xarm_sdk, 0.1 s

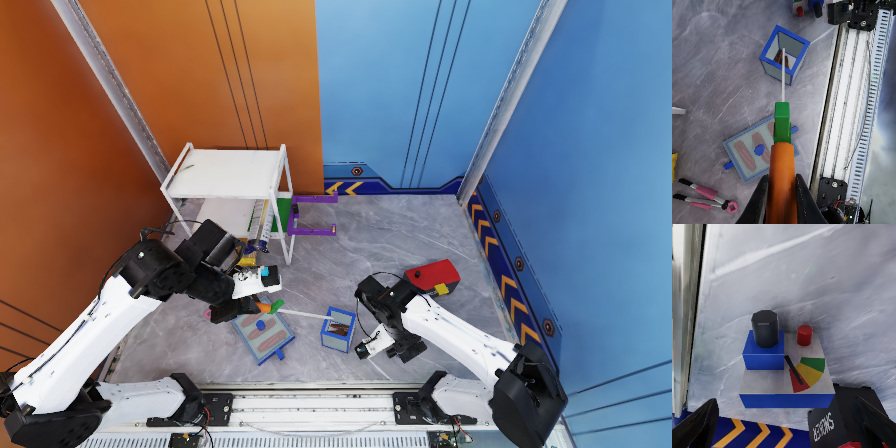R 153 -228 97, 12 -24 -96, 89 46 0, 95. L 153 113 279, 8 -45 -89, -98 -18 0, 18. Camera -125 -63 879, 64 0 -76, -1 -100 -1
right.set_servo_cartesian([152.6, -227.9, 97.0, -179.9, 15.3, 117.4])
right.set_gripper_position(830)
left.set_servo_cartesian([152.7, 113.4, 278.5, -179.7, -27.0, -79.9])
left.set_gripper_position(155)

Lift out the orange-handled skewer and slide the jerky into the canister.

right.set_gripper_position(834)
left.set_servo_cartesian([158.6, 110.5, 272.1, -177.9, -30.8, -75.8])
left.set_gripper_position(0)
